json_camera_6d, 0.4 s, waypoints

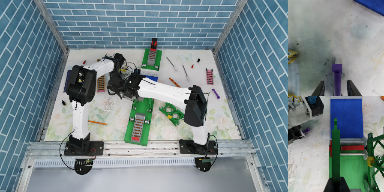R -44 -16 833, 7 -3 100, 98 17 -6, 11. L -153 -62 1024, 11 45 89, 24 85 -46, 34. Camera 890, 2 -49 -87
{"right": {"position": [-0.044, -0.016, 0.833], "rotation": [0.171, -0.984, -0.040, 0.983, 0.173, -0.060], "gripper": 0.011}, "left": {"position": [-0.153, -0.062, 1.024], "rotation": [0.964, -0.264, 0.015, 0.241, 0.853, -0.463], "gripper": 0.034}}

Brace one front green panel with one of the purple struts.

{"right": {"position": [-0.044, -0.013, 0.835], "rotation": [0.163, -0.986, -0.029, 0.985, 0.165, -0.058], "gripper": 0.000}, "left": {"position": [-0.152, -0.056, 1.029], "rotation": [0.964, -0.266, 0.012, 0.241, 0.851, -0.467], "gripper": 0.033}}
